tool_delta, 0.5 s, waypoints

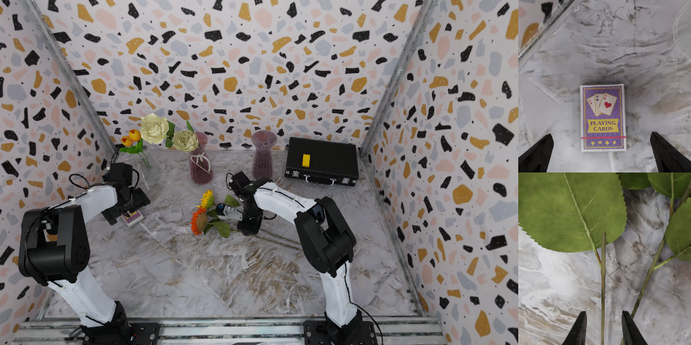R -28 824 447, -17 98 5, 22 -1 97, 33. L -460 824 522, -34 87 36, 73 1 68, 97. Camera 888, 1 76 65, 100 -2 0

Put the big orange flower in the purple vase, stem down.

R493500539499501500501 L500500500499500500502
